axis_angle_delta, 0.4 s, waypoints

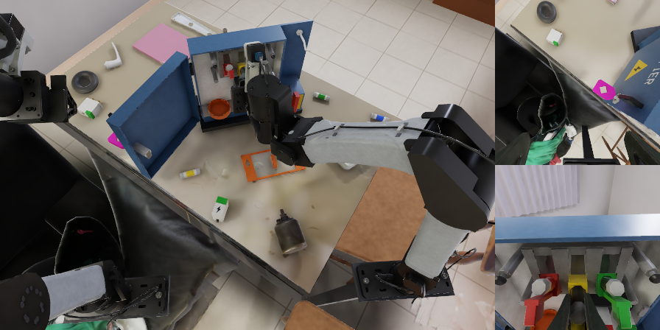R 431 15 201, 97 18 -16, 18 -98 -2, 14. L 266 359 304, 46 2 -89, 2 -100 -1, 92. Camera -60 53 693, 46 -5 -88, -6 -100 2

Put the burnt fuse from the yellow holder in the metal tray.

right position: -6.4 -1.3 4.1; rotation: -0.32 0.95 0.04 6.8; gripper: 0.0
left rotation: 0.10 -1.00 0.01 0.1
